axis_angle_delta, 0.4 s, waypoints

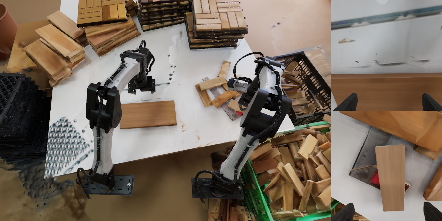R 382 -386 88, 1 3 -100, 86 -51 -1, 85. L 429 109 86, 7 0 -100, 7 -100 1, 81. Camera -92 -32 871, 47 3 -88, 3 -100 -2

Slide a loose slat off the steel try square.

right position: 0.2 -0.7 -1.9; rotation: -0.34 0.24 0.91 3.1; gripper: 8.4
left position: 0.9 -1.7 -3.5; rotation: 0.06 0.91 0.41 4.6; gripper: 8.0
